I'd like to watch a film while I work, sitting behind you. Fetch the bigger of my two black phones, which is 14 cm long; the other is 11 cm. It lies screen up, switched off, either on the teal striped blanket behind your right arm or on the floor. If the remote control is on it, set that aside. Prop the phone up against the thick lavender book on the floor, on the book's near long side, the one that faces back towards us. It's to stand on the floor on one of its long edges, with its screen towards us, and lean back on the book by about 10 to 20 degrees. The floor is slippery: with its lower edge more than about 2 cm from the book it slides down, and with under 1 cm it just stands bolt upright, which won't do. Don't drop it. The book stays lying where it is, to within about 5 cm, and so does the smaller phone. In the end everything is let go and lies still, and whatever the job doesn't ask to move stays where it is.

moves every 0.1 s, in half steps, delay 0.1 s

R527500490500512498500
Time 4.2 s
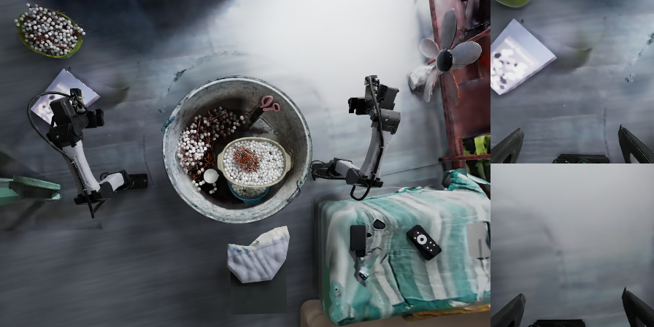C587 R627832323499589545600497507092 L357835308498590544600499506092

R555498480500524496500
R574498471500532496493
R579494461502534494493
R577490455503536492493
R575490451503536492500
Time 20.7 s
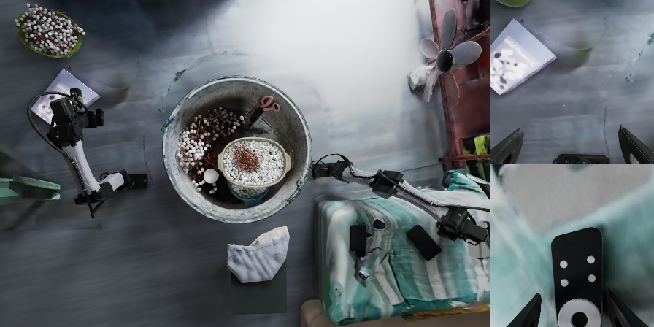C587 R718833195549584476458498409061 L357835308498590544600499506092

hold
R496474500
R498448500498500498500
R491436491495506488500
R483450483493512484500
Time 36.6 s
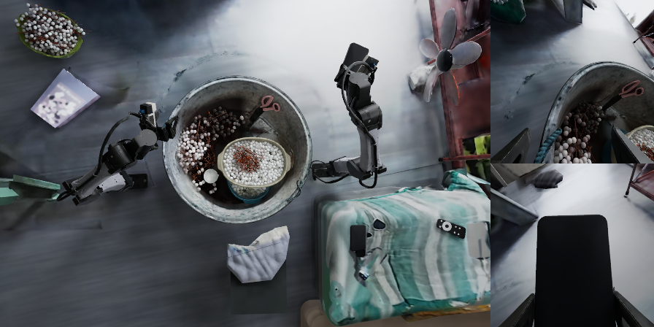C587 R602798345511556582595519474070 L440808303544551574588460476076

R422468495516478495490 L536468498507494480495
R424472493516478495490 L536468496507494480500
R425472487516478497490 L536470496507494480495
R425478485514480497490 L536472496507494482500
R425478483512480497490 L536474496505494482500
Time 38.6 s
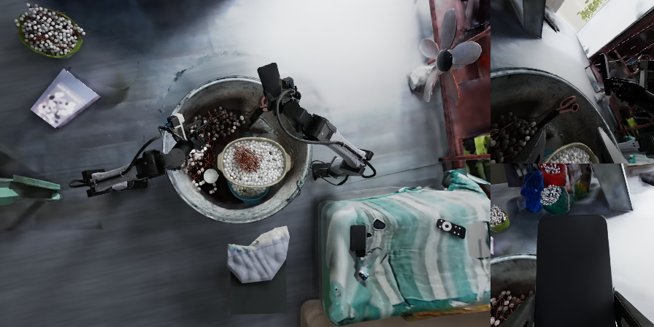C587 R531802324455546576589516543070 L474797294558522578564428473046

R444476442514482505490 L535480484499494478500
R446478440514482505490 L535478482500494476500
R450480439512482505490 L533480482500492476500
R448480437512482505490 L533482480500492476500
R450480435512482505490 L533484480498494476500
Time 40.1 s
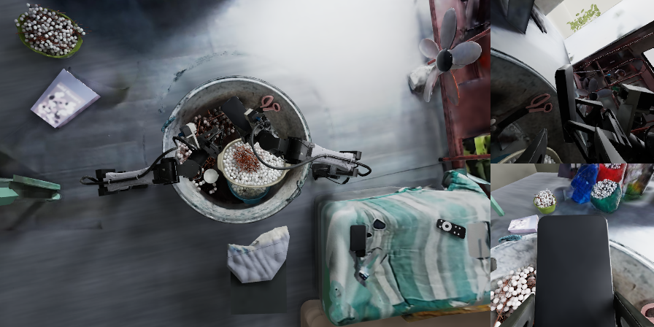C587 R505805298433542561571513569070 L487795289559510580547415476044

R499468480507498508490 L502490496
R497468480507498508490 L502490496
R499468484507498508490 L502494498
R503468490507500508490
R505468492507502508490
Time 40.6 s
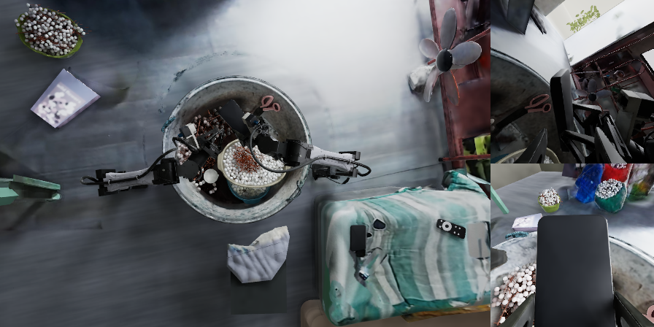C587 R503805295431541560569513571070 L487795288558509581547415476044

R506470494506502506490 L502496498
R506470494506502506490 L502496498
R506468494505502508490 L502496498
R510464495505502508490 L500496500
R512462495507502508490 L502496500
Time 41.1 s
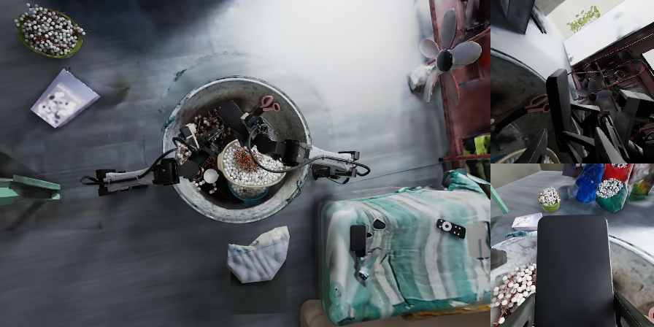C587 R502806295431542560569512571070 L487795288558509581547415476044

R510462495507502508490 L502496500
R512462495507502508490 L502496500
R512462495505502508490 L500496500
R512462495505502508490 L500496500
R510462495505502510490 L500496500
R510462495505502510490 L500496500
R512462495505502510490 L507508518503502490500
R512462495505502508490 L510520535503502484500
R512462495505502510490 L510542533502504494500
R510462495505502510490 L508548537502504502500
R512462495505502508490 L510534533502506500500
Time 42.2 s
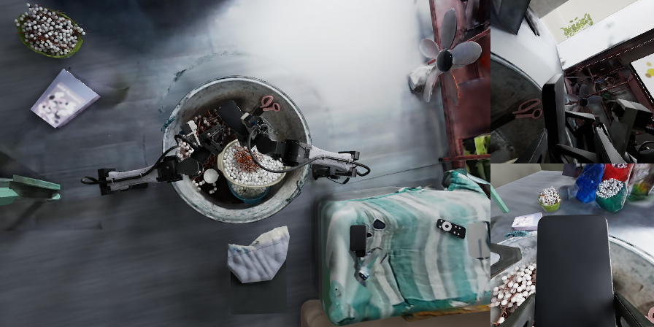C587 R502806295432542560569512571070 L489795292558501581536410475044

R512462495505502510490 L510532533502506500500
R512462495505502510490 L514536531500506504500
R510462495505502508490 L518540527499506508500
R512462495505502510490 L519540523499506508500
R510462495505502510490 L515534517500506506500
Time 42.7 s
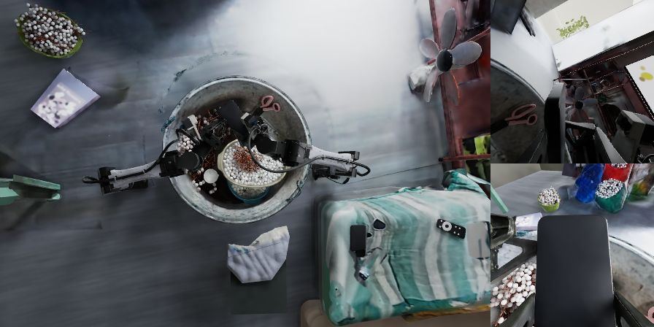C587 R503806295432542561570511570070 L490796297559497581532409474044

R509462491505500510490 L517534519499504508500
R507462488503498510490 L519534521499504508500
R507462486503498510490 L521534523499504508500
R505462484503496510490 L519532523499504508500
R501462484503494512490 L515526517499504508500
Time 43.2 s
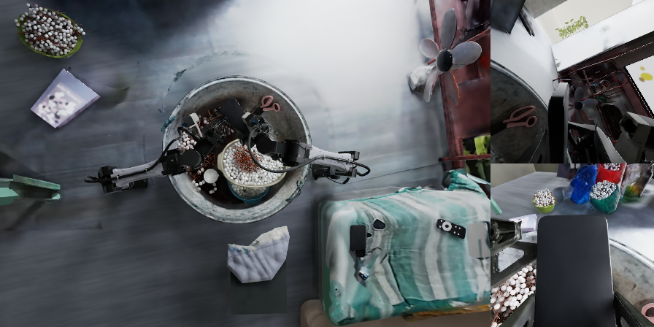C587 R503806296434542563572510569070 L491798299559497581532409474044

R503462484503494512490 L509518513500504506500
R505462486503496512490 L503506508
R507464488503498510490 L501504508
R509462489503498510490 L499504508500504502460
R509462489503498510490 L499504508500504502460
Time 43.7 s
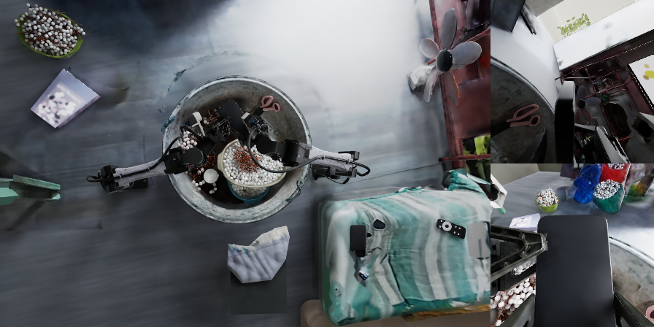C587 R503806296433541561571511570070 L492800300559499581534410474021

R509464489503498510490 L501502508500504502480
R507466488503498508490 L502500504502504500484
R507466488503498508490 L502498504502504500484
R507466488503498508490 L502500504500504500484
R507466488503498508490 L502500504
R507466488503498508490 L502498504
R507466488503498508490 L502500504
R507466488503498508490 L502500504
R507468488503498508490 L502500504
R507468490503498508490 L502500504
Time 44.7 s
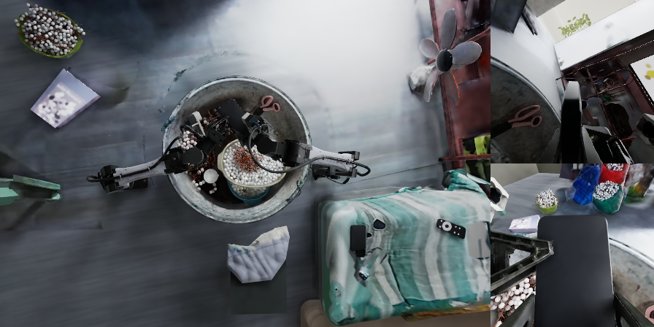C587 R503806296433541562571511570070 L493800300559499581534410474017

R507470490503496508490 L500502506
R505472490501496508490 L500502506
R505472490501496508490 L500502506
R505472490501496508490 L500502506
R505472492501496508490 L500502506
R505472492501496508490 L500502506
R505472490501496508490 L500502506
R505472490501496508490 L500502504
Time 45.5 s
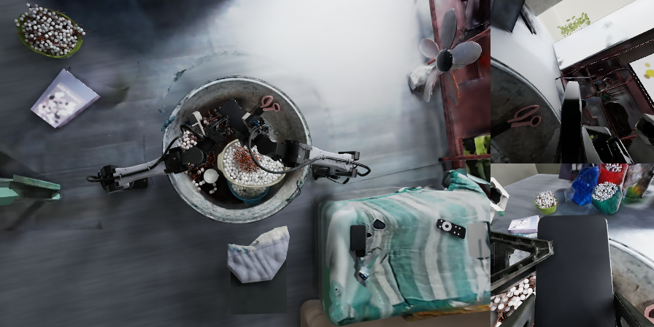C587 R503805296433540563572511569070 L493800300560499580534410473017

R505472490502494506490 L500502504
R505472490502494506490
R505472490502494506490 L498502502
R505472490502494506490
R505472490502494506520 L498502502
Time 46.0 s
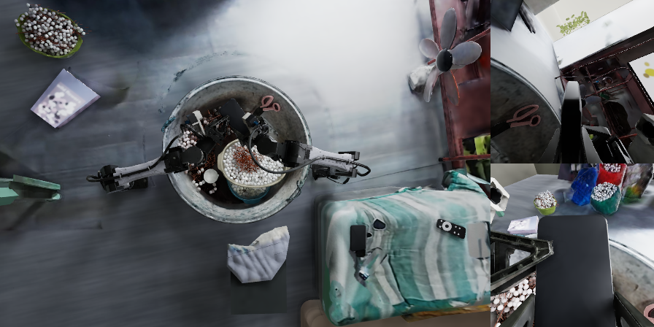C587 R503805296434540563572511569070 L493800301560499580534410473017

R505472490502494506520
R505474490502494506517 L498504502
R506494502
R499510508 L498498498
R495520508 L498498498
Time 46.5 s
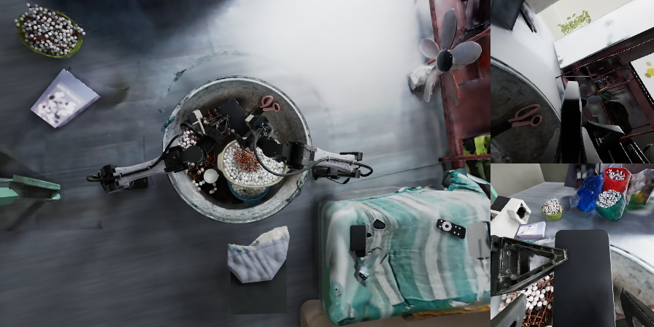C587 R504799293429535561569514572088 L493800301561500580534410474017

R512514497 L498496498
R527508486 L498498498
R544504477
R551510479498506494500 L498498498
R553524485499508490500 L476484504505498508490
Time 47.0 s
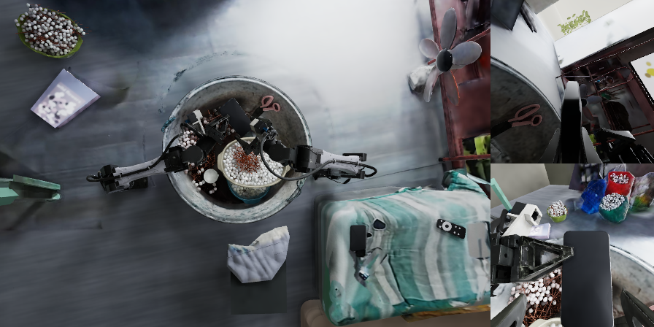C587 R510793288426532559565515574088 L493800301561500580534410474016

R549538489497510488500 L451472511509498515490
R547544491495510486500 L430458526515498523490
R547542489495510486500 L412436532519498521490
R549540491497510488500 L404422532523498521490
R549538491497510490500 L406424528525500524490
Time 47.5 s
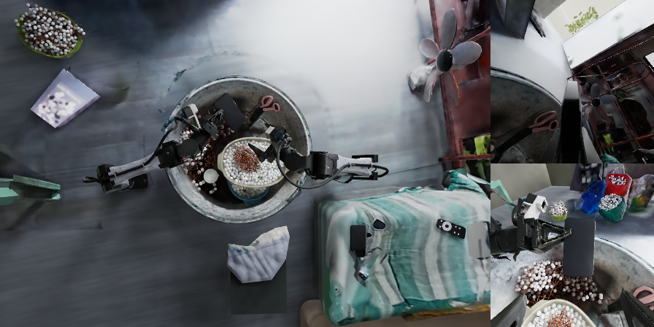C587 R520791282426533558565515574088 L485801308558507581547416473016

R532542500497512488500 L412432526524502526490
R511546509497512488500 L414438525522504527490
R495552516497512486500 L413438520522504527490
R491554515497510486500 L411430516524504526490
R491554513497508484500 L409422510527506524490
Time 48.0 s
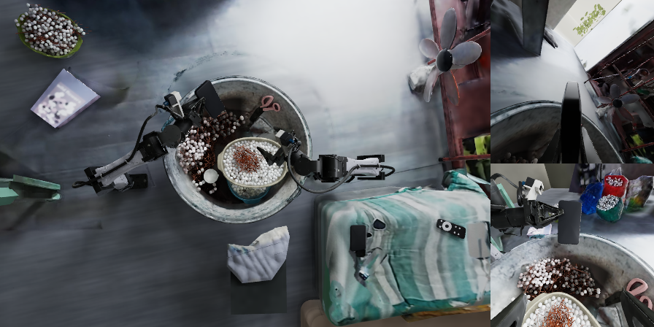C587 R526789280426531559566517574088 L468798318555514583566433468016

R491554513499508484500 L405418508527506524490
R491554513499508486500 L404418502527506524490
R489552513499508486500 L404418498526506526490
R491548513499508486500 L404424492526508526490
R491544513499508488500 L404426490526508528490
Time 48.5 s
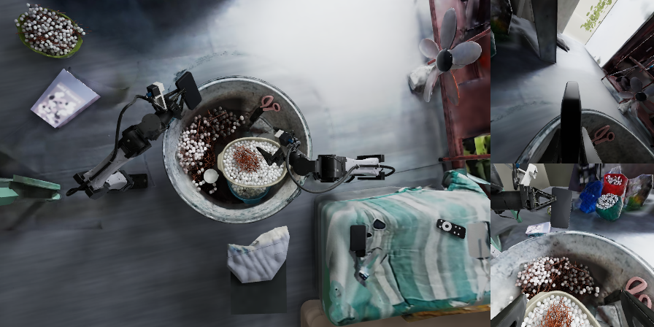C587 R526790280426533559566516573088 L452795324552519583577448464016

R491544513499508488500 L405434486526508530490
R491544513499508488500 L407440484526508532490
R491544513499508488500 L407448484524508534490
R491544513499508488500 L409454486522508537490
R493538512497506490500 L413462486522510539490
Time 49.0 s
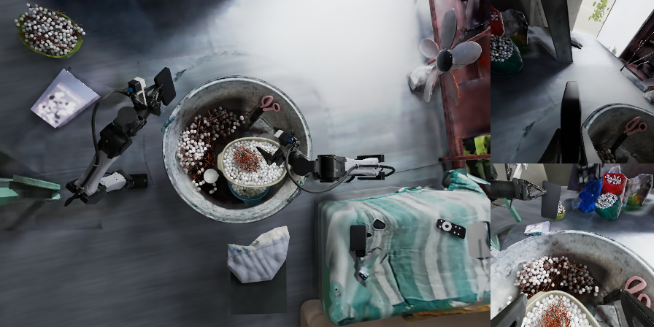C587 R526792280428534560567514573088 L430794327546529584588471461016

R493528510499506492500 L417468487520510539490
R494522508498504494500 L421478489517510541490
R494520508498504494500 L424482491515510541490
R494520506498502494500 L426488493513510541490
R494520506498502494500 L428490495511510541490
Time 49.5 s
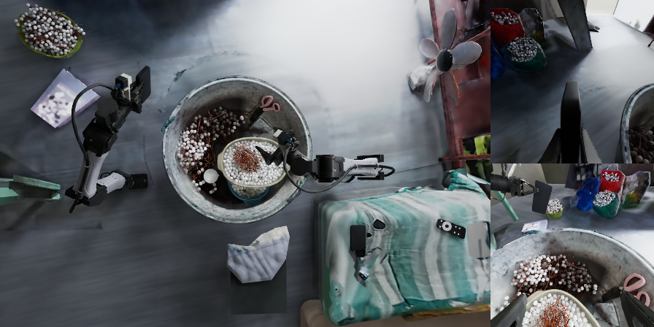C587 R526793280428534561568515572088 L414799330539540583592492461016

R494520506501502492500 L434496498509512541490
R494520506501502492500 L438502504507512541490
R494520506501502492500 L439512510503512540490
R494520506500502494500 L441520516499512540490
R494520506500502494500 L443526516496512538490
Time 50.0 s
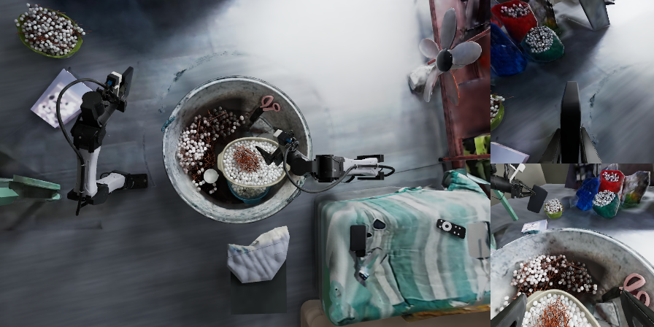C587 R526794280429535561568514572088 L396807332528554579590514459016

R494516506498502494500 L443526516494512536490
R494510506 L445526517494514532490
R496508504 L443526516494514530490
R496500502 L445528517492514530490
L445530515490514527490
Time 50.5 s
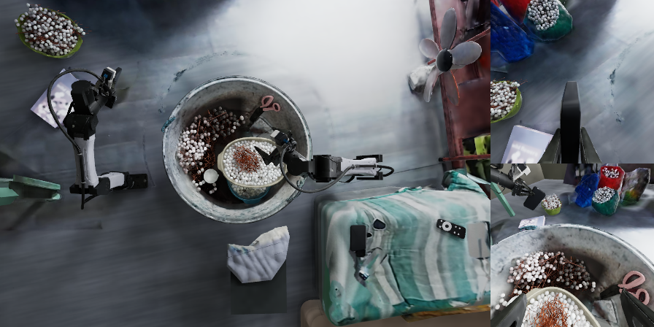C587 R525796280430537561569512572088 L382818336518568571586524455016

R500496504 L445530515490516525490
R500496504 L445532515490516523490
R500496504 L445532513488516523490
R498496502 L447534511489516521490
R498496502 L445536509487516519490
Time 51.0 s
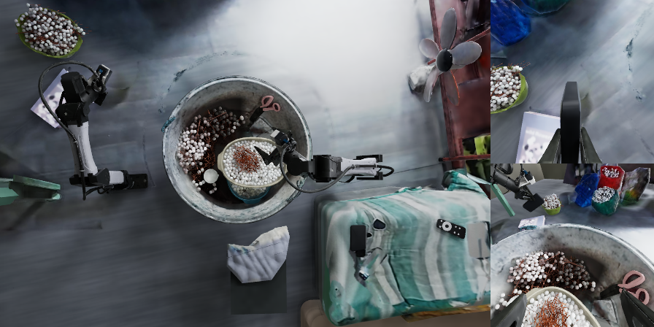C587 R525796280430537561569512572088 L369830339511579560581528448016

R498496502 L443536506487516517490
R500496504 L444538502485518515490
R500496504 L444538502485518515490
R500494502 L446538499485518513490
R500494502 L446540499485520511490
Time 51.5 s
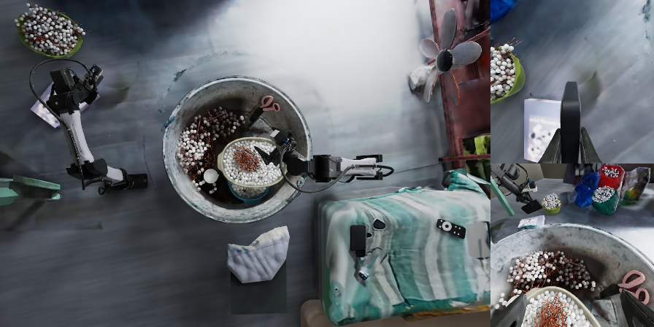C587 R525796280430538561569512572088 L356842339507588546577525441016

R500494502 L446542495485520509490
R500494502 L446542493484520507490
R500494502 L449544489484520503490
R500494502 L449544489484520503490
R500494504 L451546487484520501490
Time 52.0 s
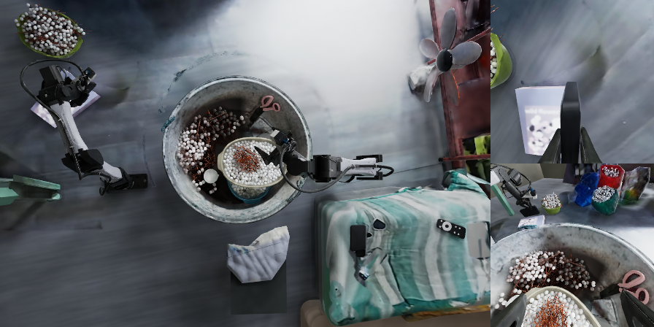C587 R525796280430538561569512571088 L343854336508595531573516433016

R500494502 L453546483484520499490
R500494502 L455548481484520495490
R500492502 L455550481484520493490
R500492502 L475530490492518495490
R500492502 L481528491494518494490
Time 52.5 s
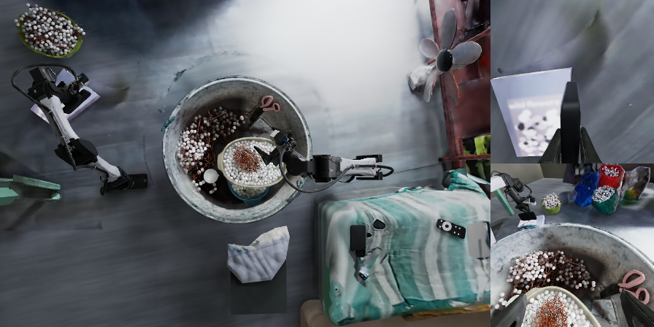C587 R525797280430538561569512571089 L333866331513598518569504428016

R502492502 L487526489494516494490
R502492502 L485532489491514491490
R502494502 L491526491492512494490
R502496502 L496520496494510494490
R502496502 L498514498496510494490
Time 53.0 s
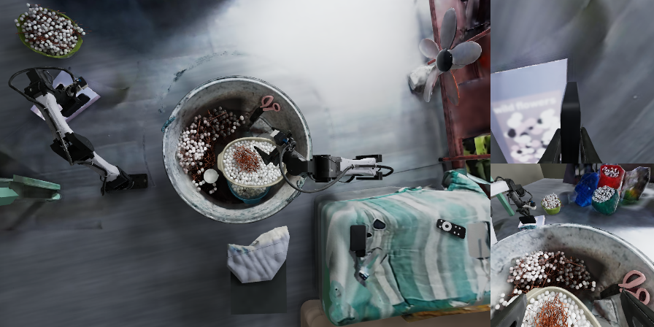C587 R525796280430538561569512571089 L329873329517598511566497425016

R502494502 L498516498496508494490
R502496502 L498516498496506494490
R502496502 L502512498498506494490
R502496502 L502510498498506494490
R502496502 L502514498496506494490
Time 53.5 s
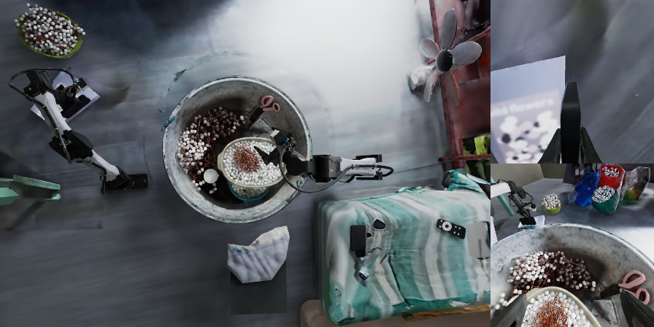C587 R525796280430538561569512571089 L327876328519598508565494424016

R502496502 L502518496496506494490
R502496502 L504512498496506494490
R502496502 L504502498498506496490
R502496502 L506500498500506496490
R502496502 L506498498500506496490
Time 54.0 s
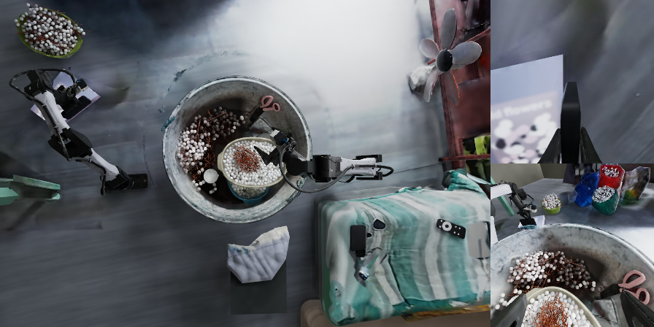C587 R525796281430537561569512571089 L327879328520598506564491424016

R500496500 L506496498
L506496500
L506496500
L506496500
L506496500
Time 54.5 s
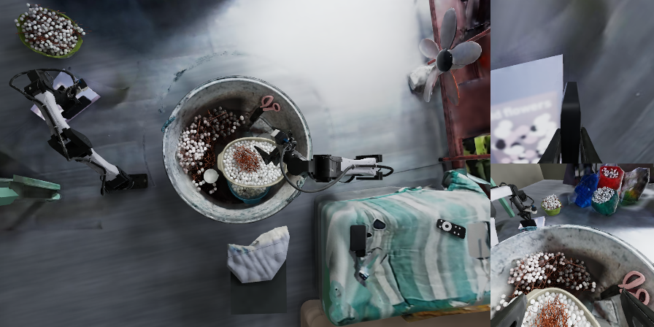C587 R525795281430537561569513571089 L327879328521598506564491423016

L506496500
L504496502
L504496502
L502496502
L496524502493502492490
L490548501485500487490
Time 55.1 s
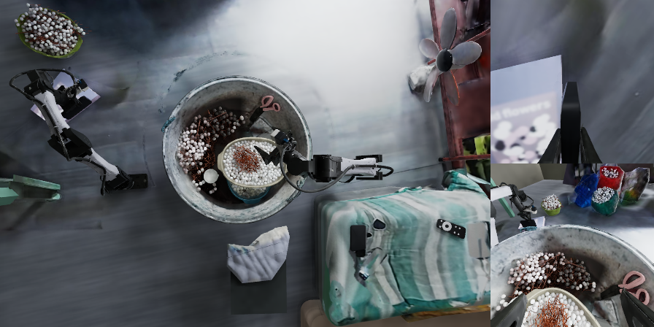C587 R525795281430537561569513571089 L327880328522597504563489423016

L490548501487500489490
L492546501489502489490
L494532506492502494490
L494522508496502496490
L498524502496502494490
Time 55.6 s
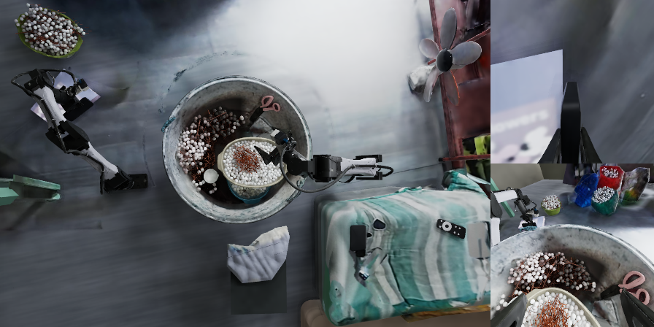C587 R525796281430537561569513571089 L325889328527596496563479425016

L500522502496502496490
L500516502
L502516504
L502514504
L504516500
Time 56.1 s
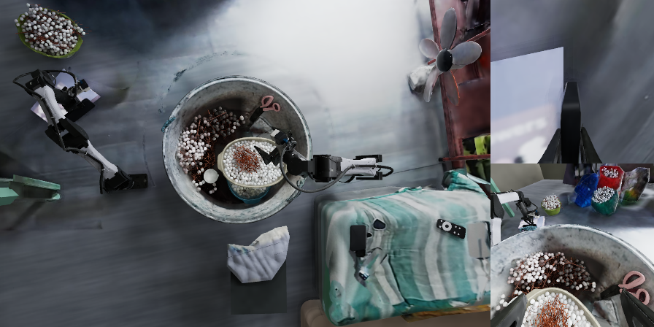C587 R525796281430537561569513571089 L324893328529595494563476426016

L506522498498504496490
L506528498496504496490
L506530498
L504528498
L504520498
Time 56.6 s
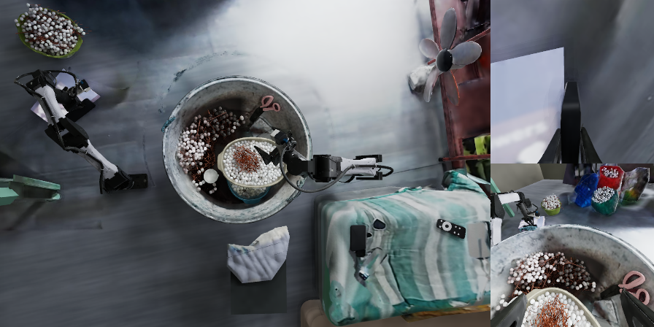C587 R525796281430537561569513571089 L324895328530595493562475426016

L504520498
L504520498
L504520498
L504520498
L504520498
L504520498
L504520496
L504520496
L504518496
L504518496
L502518496
L502518496
L502518496496500500522
L502518496496500500522
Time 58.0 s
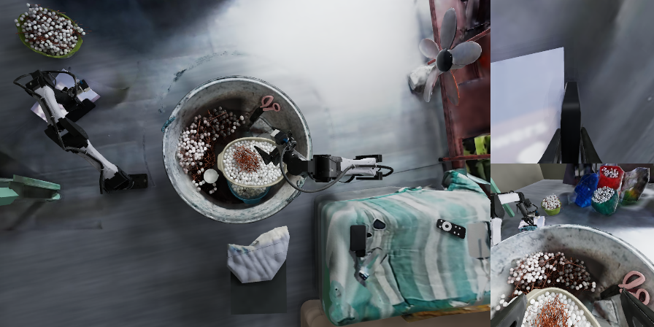C587 R525796281430537561569513571089 L324895328531595494562475426018

L502516494496500500517
L507504488494500498500
L507500490
L506498492
L506480492500502502500
L504462494502502504500
L502440494508500506500
L498418498513500511500
L500394498519502515500
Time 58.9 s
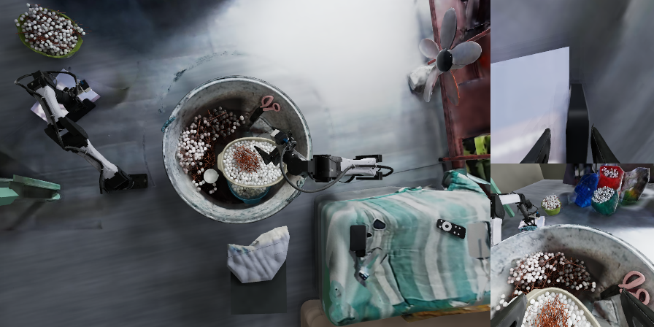C587 R525796281430537561569513571089 L324896329530595496562477425037

L500376498521502517500
L501374492523502518500
L497378488523502518500
L488398473521502515500
L479418459515500513500
